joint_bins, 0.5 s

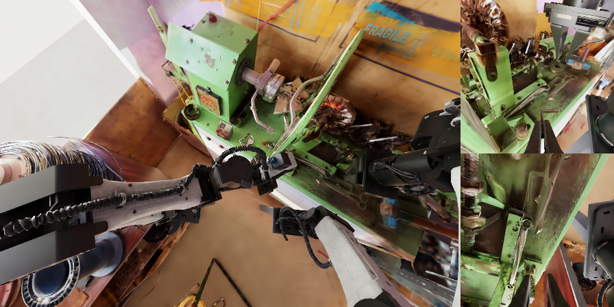R joints -30 64 55 -79 -2 70, 143 -304 241, 3 3 -100, -99 17 -2, 17. L joints -64 84 21 48 10 -4, 146 -133 241, 27 -93 -25, -95 -30 11, 4. Camera 57 -2 666, 28 8 -96, 10 -99 -5

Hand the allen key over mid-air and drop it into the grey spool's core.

135 120 104 150 128 179 45 161 73 116 56 135 114 0
